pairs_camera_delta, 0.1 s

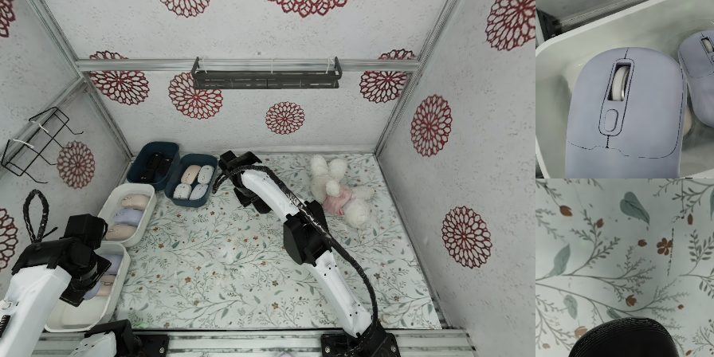R -39 63 861, 19 34 92, 86 -51 1, 58. L -471 269 614, -49 54 69, 28 -65 71, 56. Camera 796, 0 -64 -77

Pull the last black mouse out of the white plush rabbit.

R: position x=-1 y=-3 z=-5 rotation rx=+1.2 ry=+1.4 rz=+0.7 grip=-13 | L: position x=-15 y=+22 z=-16 rotation rx=+3.9 ry=-10.6 rz=-13.1 grip=-12
